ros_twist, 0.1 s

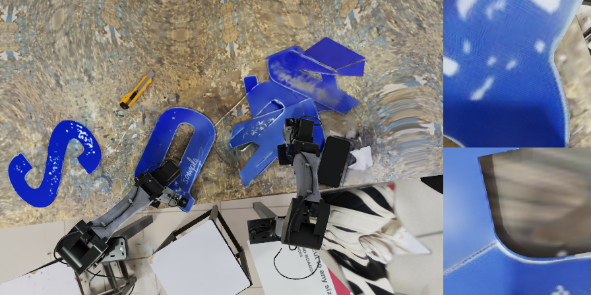R 247 -379 18, 2 0 -100, 0 -100 0, 0. L 180 85 26, -6 8 -99, -86 51 9, 56. Camera 211 -149 1422, 6 0 -100, -12 -99 -1

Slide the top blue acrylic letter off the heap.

right_twist: {linear: {x: 0.000, y: 0.000, z: 0.000}, angular: {x: 0.00, y: 0.00, z: 0.00}}
right_gripper: {position: 0.000}
left_twist: {linear: {x: -0.012, y: 0.058, z: -0.006}, angular: {x: -0.02, y: -0.01, z: 0.11}}
left_gripper: {position: 0.038}
